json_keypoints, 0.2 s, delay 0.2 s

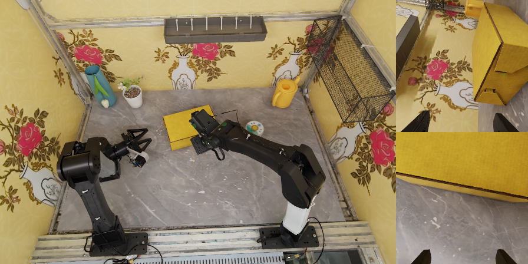R 344 -15 136, 44 19 -88, 44 -90 3, 60. L 398 223 112, 54 -84 -1, -11 -6 -99, 59. Camera -122 11 919, 55 0 -84, -3 -100 -2
{"right": {"points": [290.5, -37.8, 241.3, 325.9, 21.0, 135.0, 361.5, -50.9, 137.4]}, "left": {"points": [333.3, 324.2, 113.9, 393.3, 220.7, 73.2, 402.0, 225.1, 151.7]}}

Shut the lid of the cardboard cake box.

{"right": {"points": [287.4, -35.0, 262.0, 329.7, 28.4, 161.0, 364.3, -43.9, 162.0]}, "left": {"points": [333.3, 324.2, 113.8, 393.1, 220.7, 72.4, 402.1, 225.2, 152.2]}}
